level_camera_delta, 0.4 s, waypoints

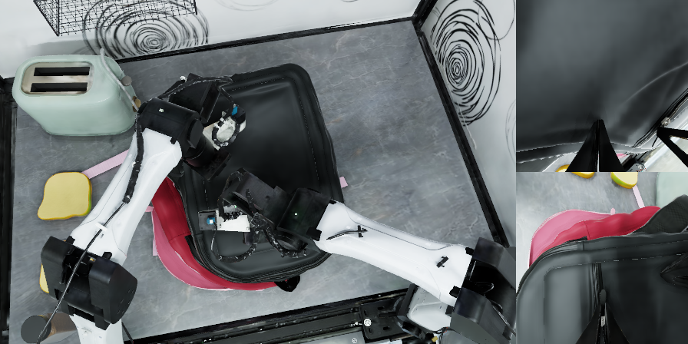R -32 762 172, -41 88 21, -9 -27 96, 7. L -88 750 274, 23 97 6, 75 -14 -65, 0. Camera 894, 0 95 33, 100 0 0

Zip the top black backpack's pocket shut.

R582494516499488510493 L494513498497500505501
